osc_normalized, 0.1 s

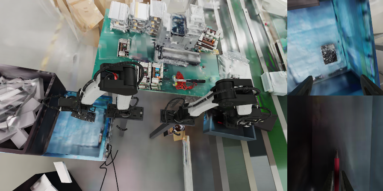R -4 -476 -3, -6 -30 -95, -99 14 2, 12. L 7 399 -22, 23 24 -94, 95 -26 16, 80. Camera -263 169 875, 40 -12 -91, 6 -99 16

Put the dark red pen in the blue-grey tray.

[0.001, -0.002, 0.003, -0.006, 0.001, 0.000, 0.50, 0.000, 0.000, 0.000, 0.000, 0.000, 0.000, -0.71]
